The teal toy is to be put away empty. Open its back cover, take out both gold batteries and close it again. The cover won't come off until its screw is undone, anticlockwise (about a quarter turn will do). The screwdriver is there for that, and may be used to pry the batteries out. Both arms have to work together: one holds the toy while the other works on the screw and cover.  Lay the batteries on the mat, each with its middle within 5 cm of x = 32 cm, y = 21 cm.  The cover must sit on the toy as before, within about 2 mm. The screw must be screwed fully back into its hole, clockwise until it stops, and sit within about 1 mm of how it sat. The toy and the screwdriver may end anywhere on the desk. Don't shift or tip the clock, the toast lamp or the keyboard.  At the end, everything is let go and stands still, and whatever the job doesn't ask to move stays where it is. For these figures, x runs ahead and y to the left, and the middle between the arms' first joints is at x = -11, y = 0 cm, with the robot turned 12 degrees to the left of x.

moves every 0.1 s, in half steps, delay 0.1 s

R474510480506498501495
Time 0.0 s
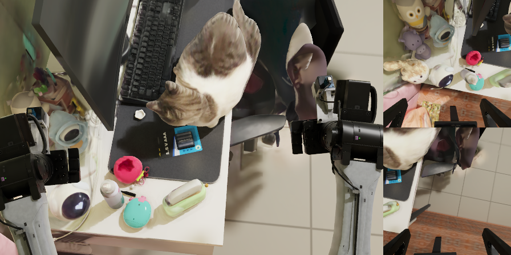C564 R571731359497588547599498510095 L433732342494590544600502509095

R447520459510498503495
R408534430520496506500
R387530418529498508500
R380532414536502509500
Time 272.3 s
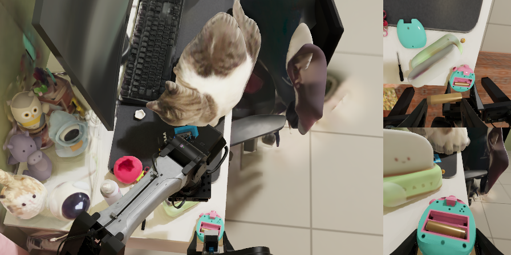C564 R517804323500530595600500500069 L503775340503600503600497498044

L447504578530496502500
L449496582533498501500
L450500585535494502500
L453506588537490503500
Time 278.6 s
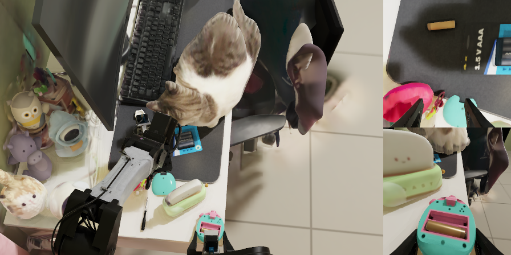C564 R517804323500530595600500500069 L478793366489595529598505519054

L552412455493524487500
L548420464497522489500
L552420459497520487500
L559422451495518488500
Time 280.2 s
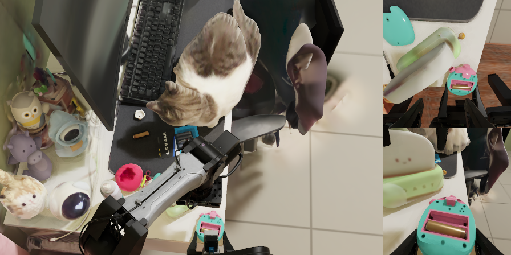C564 R517804323500530595600500500069 L510784335495599490599504491054

L545520456474518494500
L534510464481514493500
L526504471488510494500
L523500478494508495500
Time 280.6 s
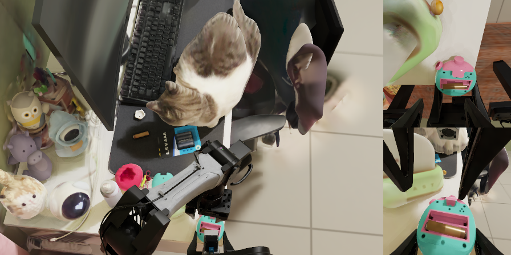C564 R517804323500530595600500500069 L514792329491597475598504482054

L519502480498506495500
L518502482498504495500
L515502483
L515502488500502496500
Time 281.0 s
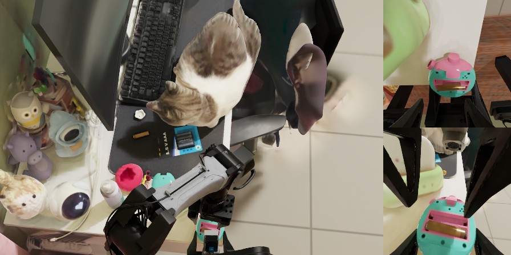C564 R517804323500530595600500500069 L515795326490595472598504479054

L514504489
L515504492503502495500
L513504493504500493500
L512500495505500494500
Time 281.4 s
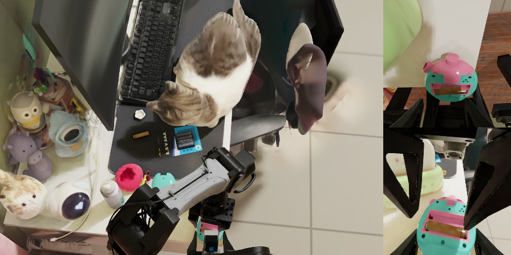C564 R517804323500530595600500500069 L515797325489595470598504478054

L513494497505500494500
L516490499506500492500
L516488499506500492500
L514486498505500494500
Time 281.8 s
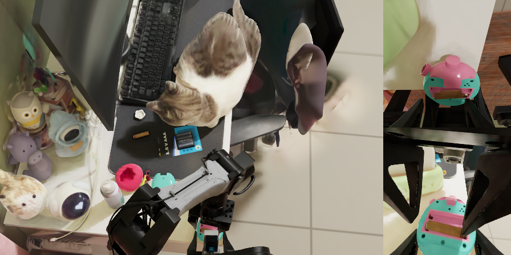C564 R517804323500530595600500500069 L515799324489595470598504478054

L514486498505500494500
L512484499505500494500
L508484502504498493500
L505486503503498495500
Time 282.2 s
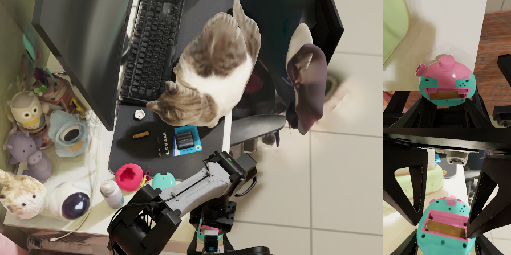C564 R517804323500530595600500500069 L516799324490595471597503477054

L503486504
L501490503
L501496503
hold
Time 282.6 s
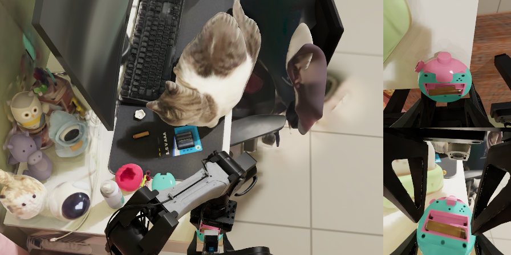C564 R517804323500530595600500500069 L517797324492596472597502478054

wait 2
L501504498501500503500
L500508496502500505500
L498512495
L498516495
L496518494
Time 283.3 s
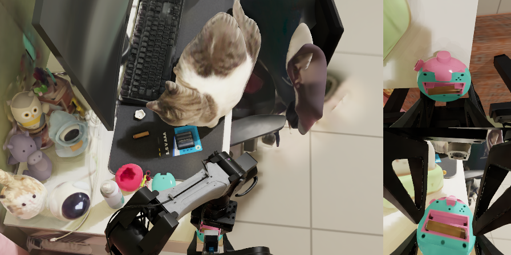C564 R517804323500530595600500500069 L517797323492596472598502479054

L496520495
L497518496
L499518497
L499518497
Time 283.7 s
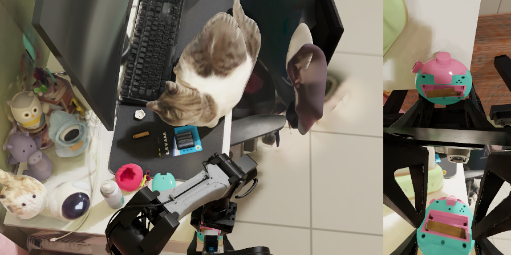C564 R517804323500530595600500500069 L517799323492596472598502479054

L497518496
L495516497
L495516497
L496516495
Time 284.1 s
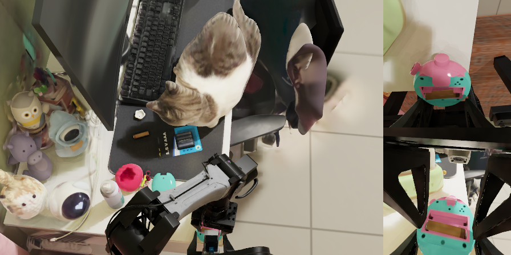C564 R517804323500530595600500500069 L517799323492596472598502479054

L496514495
L496512498
L496510500
L496508500
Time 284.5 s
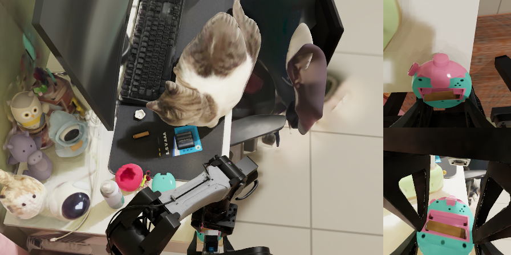C564 R517804323500530595600500500069 L517800323492596472598502478054

L497506501
L497504501
L497504501
L497504501
L497504501
L497504501
L497504501
L497504501
L498504499
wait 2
L497504501500500500495
L499504502500500500495
L496502503
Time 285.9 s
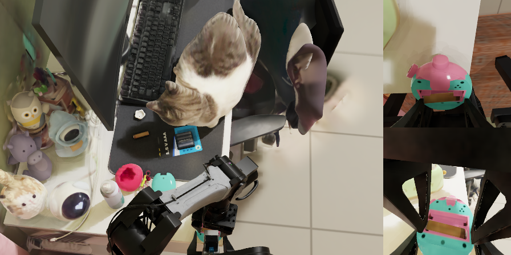C564 R517804323500530595600500500069 L517800323492596472598502478051

L496502503
L497502501
L497502501
L497502501
L496502503
L497502501
L497502501
hold
L497502501
L497502501
L497502501
L497502501
L497502501501500503495
L497502501501500503495
L499504502499500502495
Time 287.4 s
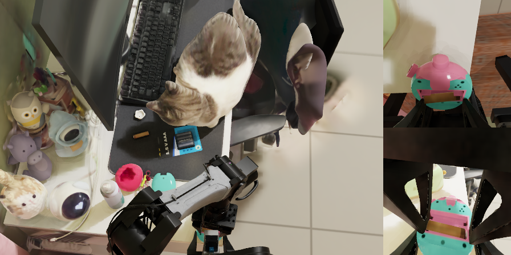C564 R517804323500530595600500500069 L517800322491596472598503478047

L499504502500500500495
L501504503500500500495
L502504501501500498495
L502504501501500498495
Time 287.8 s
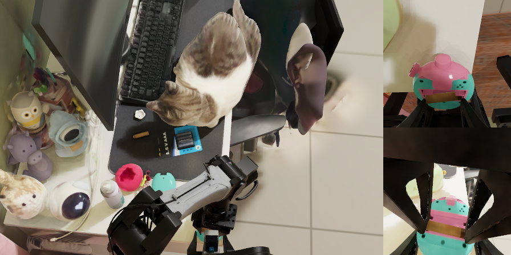C564 R517804323500530595600500500069 L517800322490595472598503478044

L502504501501500498495
L502504501501500498508
L502504501
L502504501
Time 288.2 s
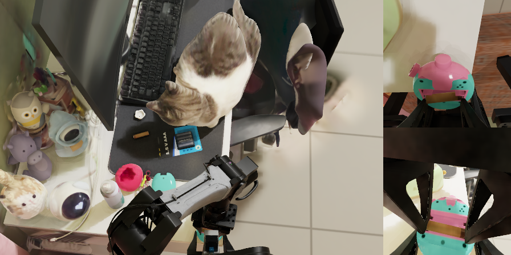C564 R517804323500530595600500500069 L517800322490595472598503478044

L502504501
L502504501
L502502501
L502504501
L502504501
L502504501
L502504501
L502504501
L502504501
L502502501
L503500499
L503496499
L504490502
L503486504
L504476506
L505466507
L505466507
L504468506
L504468506
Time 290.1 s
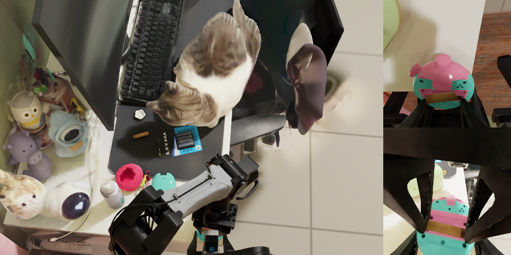C564 R517804323500530595600500500069 L517800323489595471598504478044

L504468506
L504468506
L504468506
L504470506
L505476503
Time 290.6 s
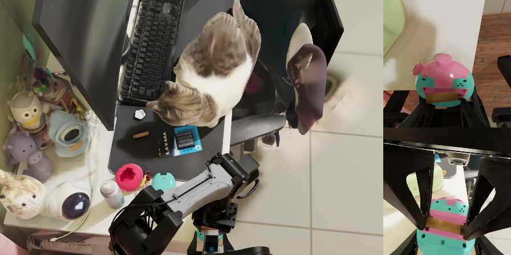C564 R517804323500530595600500500069 L517799323489595472597505478044

L505480498
L505482498
L505486498
L505492498
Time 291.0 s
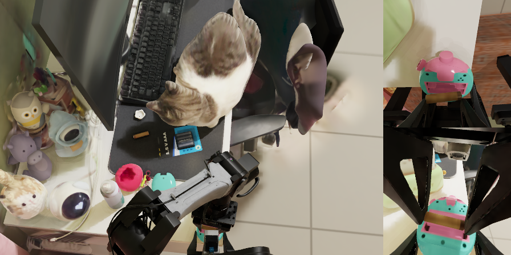C564 R517804323500530595600500500069 L517797324489595472597505478044

L505498498
L503502499
L503502499
L503502499
hold
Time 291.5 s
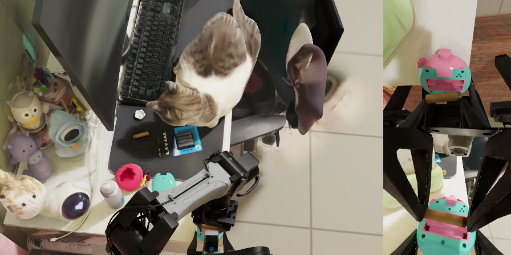C564 R517804323500530595600500500069 L517796324490596473597504478044

hold
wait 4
L508488506504504497500
L517474511508506493500
L520446519517506489500
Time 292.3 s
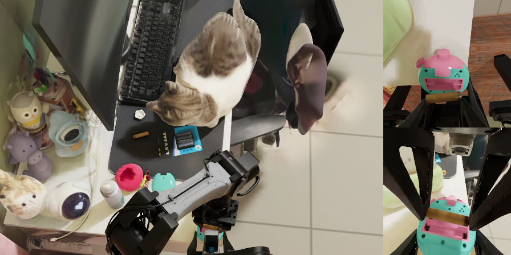C564 R517804323500530595600500500069 L518795324491596473597503478044

L514422521525504486500
L498394521536496487500
L487378520541488490500
L462396535543478495500
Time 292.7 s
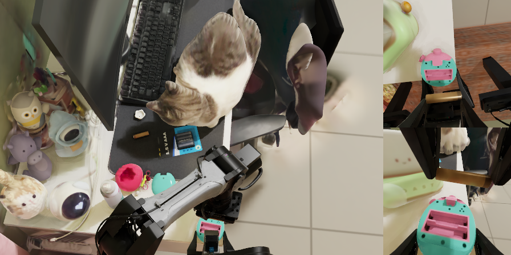C564 R517804323500530595600500500069 L520783328500599485597497477044

L441422549543472499500
L426458561537468503500
L416482567533466506500
L429494565529470506500
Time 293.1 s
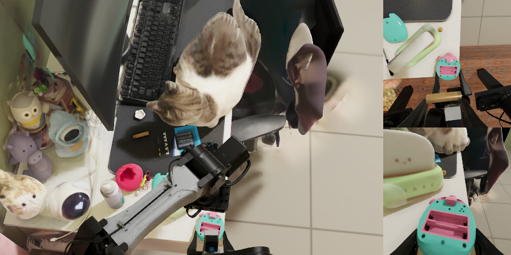C564 R517804323500530595600500500069 L512769333505600504599496488044

L437504567529472504500
L440508570530472502500
L442512569528472503500
L443520572528472503500
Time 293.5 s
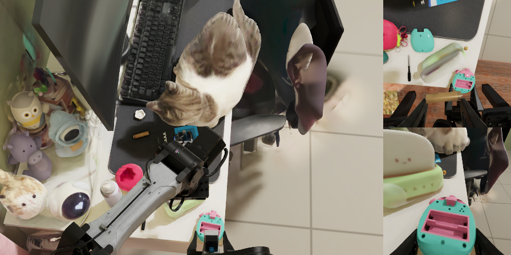C564 R517804323500530595600500500069 L501769341501599514600499502044

L446528576528470503500
L445532573525470504500
L443532576527468505500
L444532579529468504500
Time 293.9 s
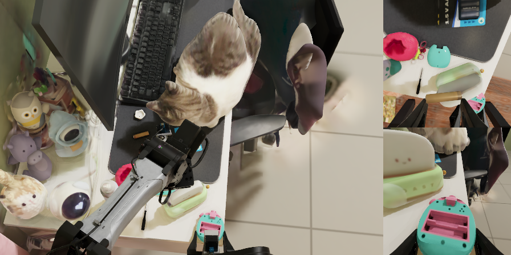C564 R517804323500530595600500500069 L492773349496598521599500516044

L445536577528470503500
L447542578525476504500
L449546582521484502500
L458548573519490503500
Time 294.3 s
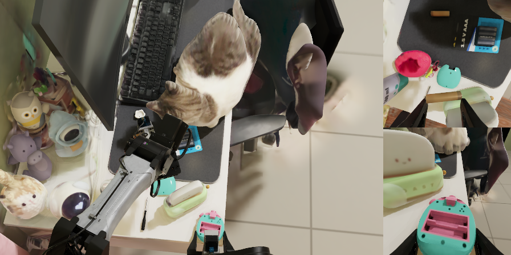C564 R517804323500530595600500500069 L483777358492595529596499529044

L459556571513500505500
L464560571512508504500
L469554565510510503500
L474562565506514501500
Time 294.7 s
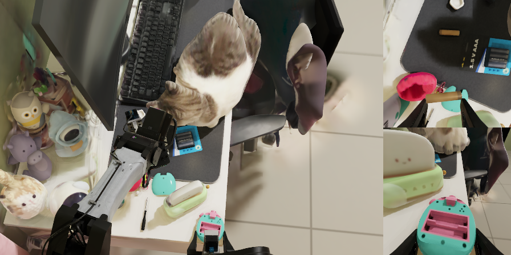C564 R517804323500530595600500500069 L475784367491594533595498532044

L479564563504518500500
L486554554505516498500
L498552553505514496500
L509544552506514492500
